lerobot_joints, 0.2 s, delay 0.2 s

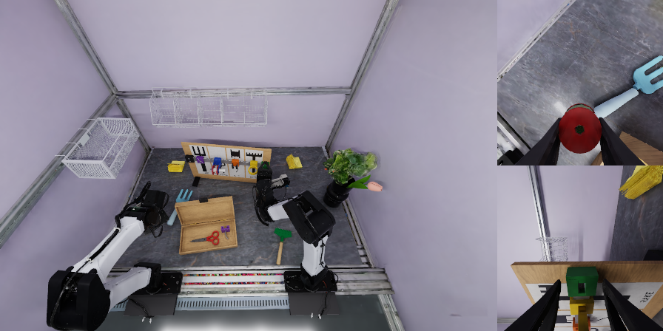R joints 33 108 44 64 40 90, 451 -146 175, 99 -13 0, 0 0 -100, 56. L joints -5 63 38 -47 -22 -45, 223 344 88, 32 35 -88, 69 -73 -4, 47. Camera -120 -66 886, 63 0 -77, -1 -100 -1
{"right_j1.pos": 33.0, "right_j2.pos": 107.7, "right_j3.pos": 43.8, "right_j4.pos": 64.0, "right_j5.pos": 39.7, "right_j6.pos": 90.3, "right_grip.pos": 60, "left_j1.pos": -5.0, "left_j2.pos": 62.7, "left_j3.pos": 38.4, "left_j4.pos": -47.5, "left_j5.pos": -22.4, "left_j6.pos": -45.0, "left_grip.pos": 51}

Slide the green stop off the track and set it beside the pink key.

{"right_j1.pos": 32.9, "right_j2.pos": 107.7, "right_j3.pos": 43.8, "right_j4.pos": 63.9, "right_j5.pos": 39.6, "right_j6.pos": 90.3, "right_grip.pos": 36, "left_j1.pos": 3.2, "left_j2.pos": 74.5, "left_j3.pos": 38.8, "left_j4.pos": -30.6, "left_j5.pos": -19.5, "left_j6.pos": -37.0, "left_grip.pos": 43}
